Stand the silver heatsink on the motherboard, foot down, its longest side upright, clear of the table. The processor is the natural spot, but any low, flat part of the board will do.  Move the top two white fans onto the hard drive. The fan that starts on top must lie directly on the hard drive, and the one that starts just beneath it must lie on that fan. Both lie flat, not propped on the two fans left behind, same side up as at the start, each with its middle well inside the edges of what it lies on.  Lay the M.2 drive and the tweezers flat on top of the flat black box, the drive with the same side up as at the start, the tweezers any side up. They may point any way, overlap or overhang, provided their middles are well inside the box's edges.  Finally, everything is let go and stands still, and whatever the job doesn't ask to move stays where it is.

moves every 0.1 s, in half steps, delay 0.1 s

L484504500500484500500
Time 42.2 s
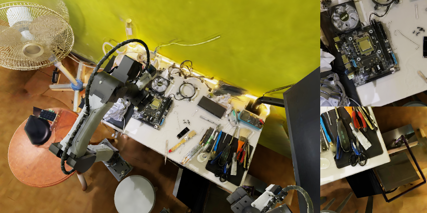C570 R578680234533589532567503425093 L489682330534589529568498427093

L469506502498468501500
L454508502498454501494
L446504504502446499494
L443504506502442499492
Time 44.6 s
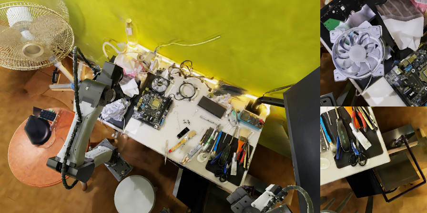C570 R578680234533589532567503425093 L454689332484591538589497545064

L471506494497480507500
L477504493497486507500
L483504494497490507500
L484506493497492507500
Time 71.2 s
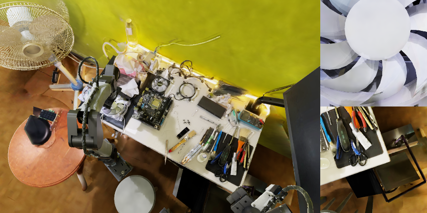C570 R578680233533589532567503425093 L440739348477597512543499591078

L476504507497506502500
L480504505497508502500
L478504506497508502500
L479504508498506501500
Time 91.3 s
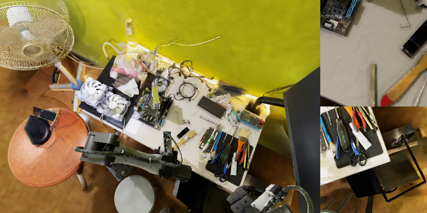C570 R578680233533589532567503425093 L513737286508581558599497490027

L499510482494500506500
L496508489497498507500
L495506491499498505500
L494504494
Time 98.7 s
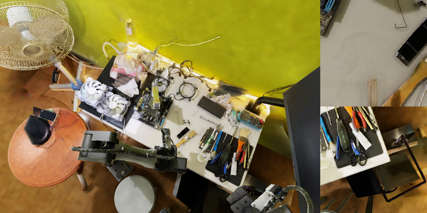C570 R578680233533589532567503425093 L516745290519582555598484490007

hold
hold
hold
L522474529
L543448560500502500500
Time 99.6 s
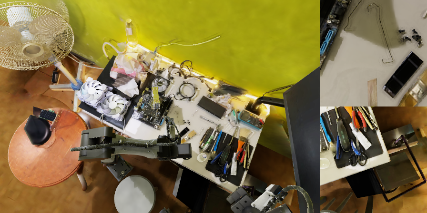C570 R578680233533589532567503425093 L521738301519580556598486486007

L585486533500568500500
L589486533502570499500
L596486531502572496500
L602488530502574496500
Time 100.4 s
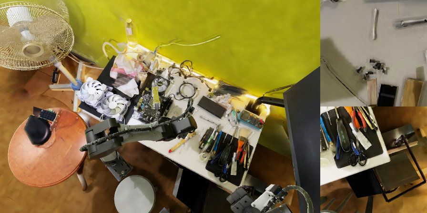C570 R578680233533589532567503425093 L537738315539583540577495436007

L603480532504574491500
L602480530504574491500
L600480531504574491500
L596482531503574493500
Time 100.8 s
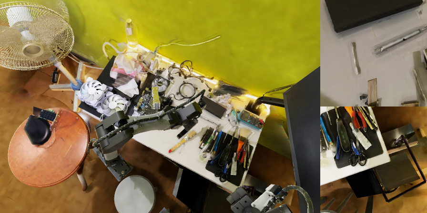C570 R578680233533589532567503425093 L547737323548583528556496417007

L589486528503574493500
L585490526502572496500
L582492524502572496500
L579494523501572497500
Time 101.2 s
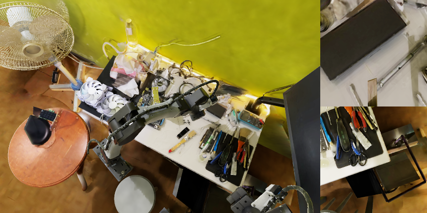C570 R578680233533589532567503425093 L559736331553583516530499404007

L573496521498572497500
L568500520499572498500
L559508516497572499500
L551518511497572499500
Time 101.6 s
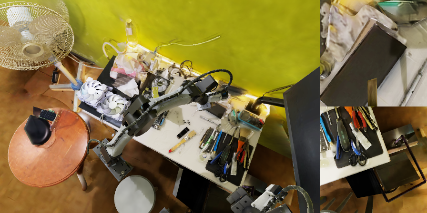C570 R578680233533589532567503425093 L570734339555584503501503400007

L541540506493556500500
L530556503490538499500
L518554494487524498500
L516548493488518496500
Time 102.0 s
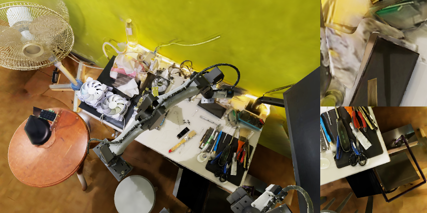C570 R578680233533589532567503425093 L576739344552585492480504402007

L520536498490514492500
L525528504493512488500
L525528504493510488500
L523528503493508488500
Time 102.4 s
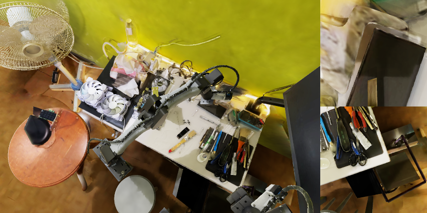C570 R578680233533589532567503425093 L576745345549587490477502403007

L522520498492508486500
L522518498494508485500
L522522498494508485500
L521528497493508488500
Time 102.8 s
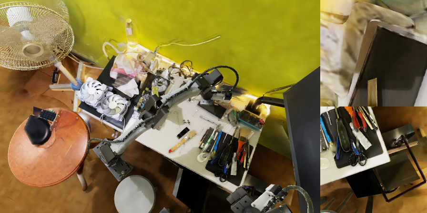C570 R578680233533589532567503425093 L577748345549587489476501403007

L521526497493508488500
L521520497494508485500
L521520497492508486500
L520518495493508488500
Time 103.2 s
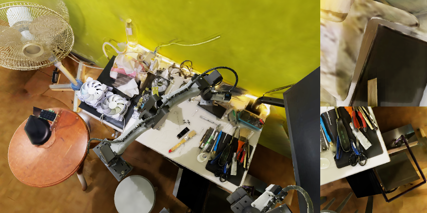C570 R578680233533589532567503425093 L577750345549587489476501403007

L521508497494508485500
L521508497494508485500
L521508497495508487500
L516510495494506490500
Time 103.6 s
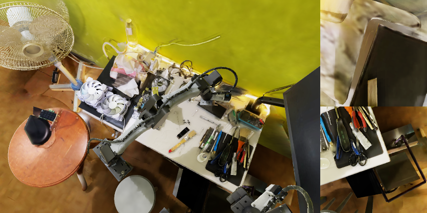C570 R578680233533589532567503425093 L578750346551586489476502403007

L510510494493504492500
L509502495495504496500
L504500495
hold
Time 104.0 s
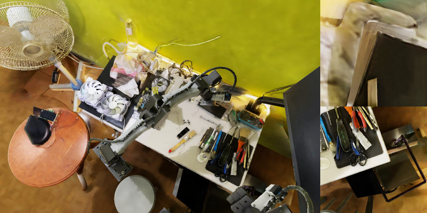C570 R578680233533589532567503425093 L579751345554583485473500404007

L496500498
L495500499
L495500499
L496500498
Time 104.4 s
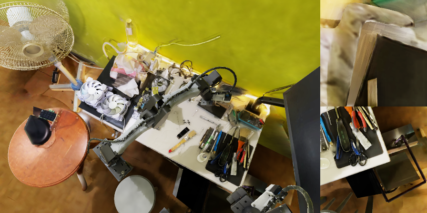C570 R578680233533589532567503425093 L580751345554583485473500404007

hold
hold
hold
L498500501502498499514
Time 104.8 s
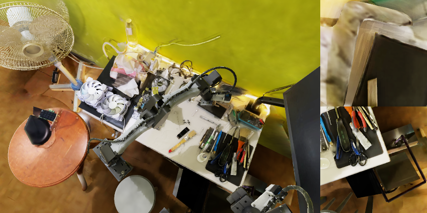C570 R578680233533589532567503425093 L579751345553583484473499404007

L501500502502498499514
L500500500502500499510
hold
hold
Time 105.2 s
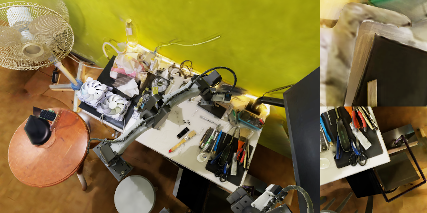C570 R578680233533589532567503425093 L580751345554583484473499404019

hold
L493464500503498498500
L489426497506498494500
L463394501504498488510
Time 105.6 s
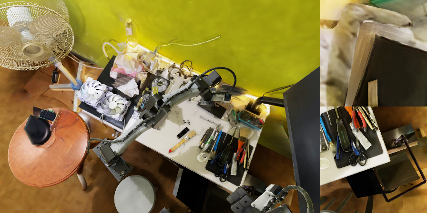C570 R578680233533589532567503425093 L579751345554583484473500404019

L448364506504498479510
L430344516503496470519
L460364524506498466514
L457374521504500463508
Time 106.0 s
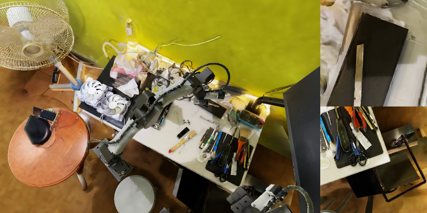C570 R578680233533589532567503425093 L567740344554583486477499403038

L447388513499504463513
L423390504494504466513
L417368510495504461520
L416352515498504457514
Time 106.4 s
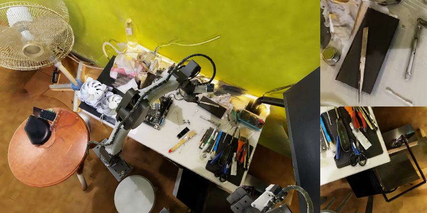C570 R578680233533589532567503425093 L554729347562577486480498402057

L414354507498506457521
L413362498497506460514
L408374490493508465521
L407378488491508466514
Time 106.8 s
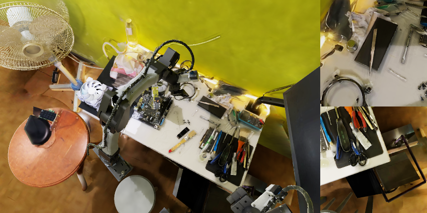C570 R578680233533589532567503425093 L538712352574566489484501401083

L439406483493510472508
L472434477496510477500
L501452474499512482500
L511460475500512484500
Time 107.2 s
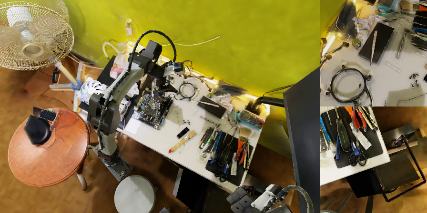C570 R578680233533589532567503425093 L526703354579560488486499401092

L510460478501510486500
L509462480500508488500
L507464484501506490500
L506470490502504492500
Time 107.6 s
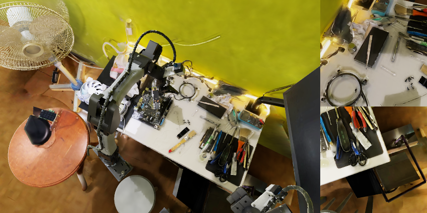C570 R578680233533589532567503425093 L527702351581557485483498402092

L503476498503502493500
L504486502
L503494505
L500500504
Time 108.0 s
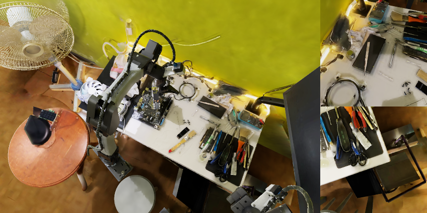C570 R578680233533589532567503425093 L528698350582554484481499402092

L500500504
L500502504
L499502503
L499504503
L499504503
L499504503
L499504503
L499504503
L499504503
R487518522500486500500
R476536542500472500500 L499504503
R473540549500470500500
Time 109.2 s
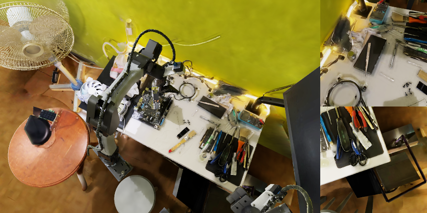C570 R577682234531589532568503427093 L528698351583554484481500402092

R471538557502464496500
R472534563505462492500
R475528557505464492500
R474530562506462494500
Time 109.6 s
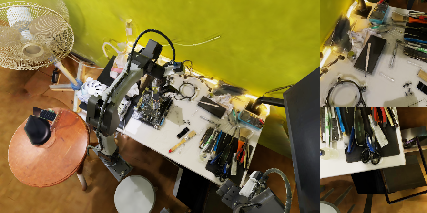C570 R572690242523591535580503440093 L528698351583554484481500402092

R475534564506460494500
R475534559504464495500
R472538563504462495500
R473540567504460495500
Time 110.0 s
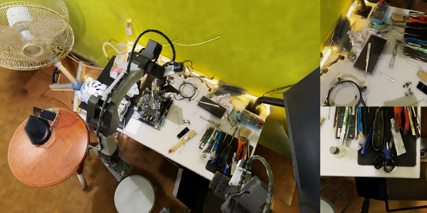C570 R567696250518590539589502455093 L528698351583554484481500402092

R476540561503464498500
R475546564502462499500
R473546567503460498500
R473542560503462498500
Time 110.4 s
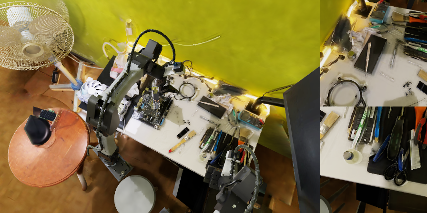C570 R563702258511590542596501472093 L528698351582554484481500402092

R470546562504460500500
R467546566504458500500
R469542561504462500500
R465546563502460499500
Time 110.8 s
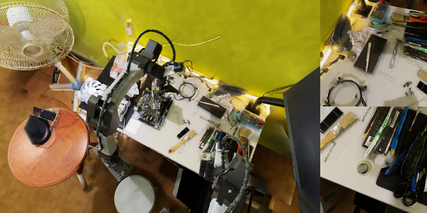C570 R559709267503590543600501490093 L528698351582554484481500402092

R465548563502458499500
R467544557503462501500
R466548560503460501500
R462548562504458500500
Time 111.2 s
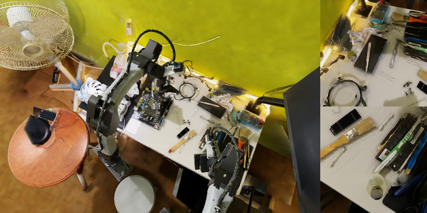C570 R554716276495591542600501509093 L528698351582554484481500402092

R464542556503462501500
R461544560503458501500
R462542565504456500500
R468532563507462500500
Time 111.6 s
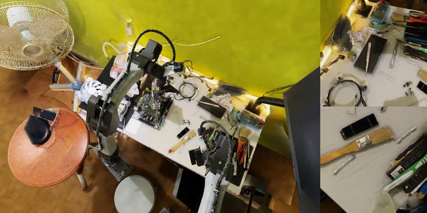C570 R549725283487591539596502527093 L528698351582554484481500402092

R464532565507460500500
R467530562507462500500
R466528560507462500500
R472520542505470501500
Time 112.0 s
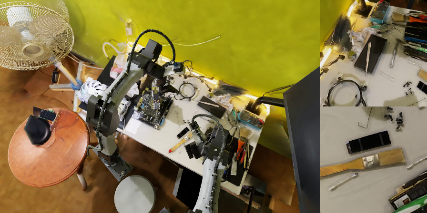C570 R545731291481591537590501544093 L528698351582554484481500402092

R476518533504474502500
R479514531504478502500
R477516532502478503500
R474518527500480504500
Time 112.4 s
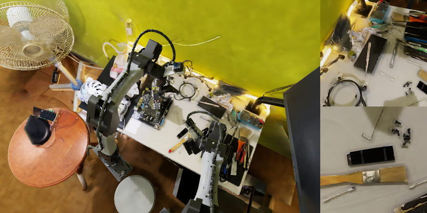C570 R543735296477591535585500553093 L528698351582555484481500402092

R476516522500482504500
R478514518500484504500
R478512518500484504500
R478512518500486504500
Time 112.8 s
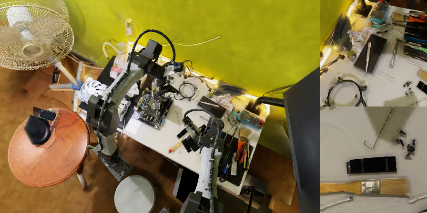C570 R541737299475591534581500559093 L528698351582555484481500402092

R479514515499486505500
R480510510499488505500
R482508506499492505500
R484506500499494505500
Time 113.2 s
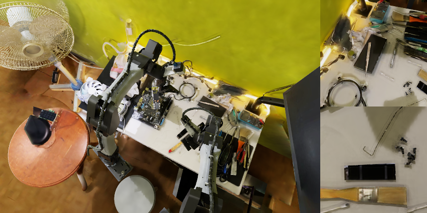C570 R541738302474591534578499562093 L528698351582555484481500402093

R484504500499494505500
R484504500499494505500
R484504500499494505500
R487504501498496504500
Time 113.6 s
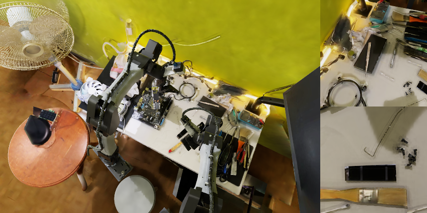C570 R540738302473590534578499563093 L528698351582555484481500402093

R491504501
R496504498
hold
hold
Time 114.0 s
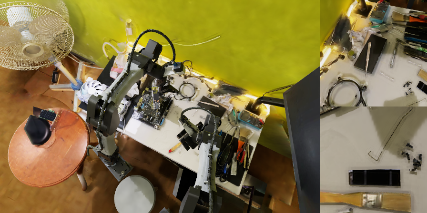C570 R539739302472590533577501564093 L528698351582555484481500402093

hold
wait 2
R490514515505498497500
R481526530509498492500
R477544535509496492500
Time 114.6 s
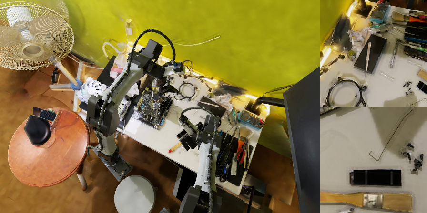C570 R538739303471590533576500565093 L528698351582555484481500402093

R477560532507498491500
R493550520503502493500
R504546511499506494500
R509540507495506496500
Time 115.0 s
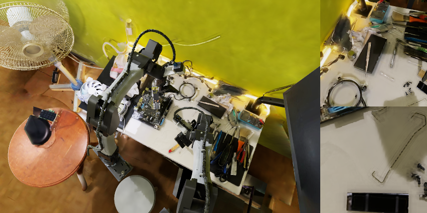C570 R533746306471590534573498568093 L528698351582555484481500402093

R508542502493506497500
R507542500492506498500
R507532503496504498500
R508524505498504497500
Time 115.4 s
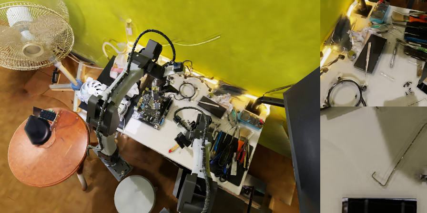C570 R534752306471591530574501567093 L528698351582555484481500402093

R508518505
R508518505498504497500
R508522505
R507524503496504498500
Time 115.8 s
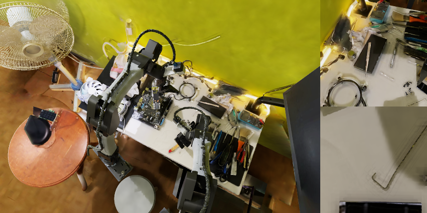C570 R534754306471591529574502567093 L528698351582555484481500402093

R508516505
R508510505
R508510505
R507510503
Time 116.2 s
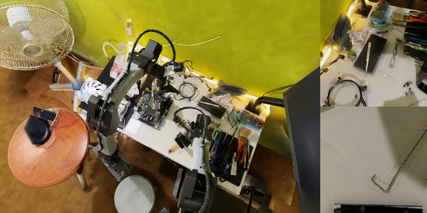C570 R534755306471591529574503567093 L528698351582555484481500402093

R507510503
R504508500
R503508498
R502508496
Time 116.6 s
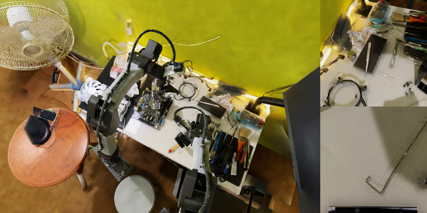C570 R534756307472591530575501567093 L528698351582555484481500402093

R501508495
R501508495
R500508493
R500508493
R499506494
R499506494
R499506494
R498504497
R500502500500500500500
R500500500500500500495
R499500498500500500495
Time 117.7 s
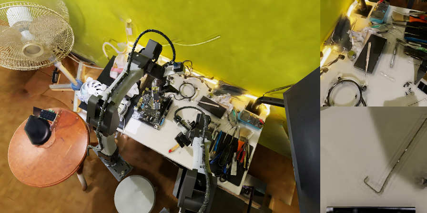C570 R534756307472591530575501566092 L528698351582555484481500402093

R499502498500500500492
R499502498500498500492
R498502497500498500492
R498502497500498500492
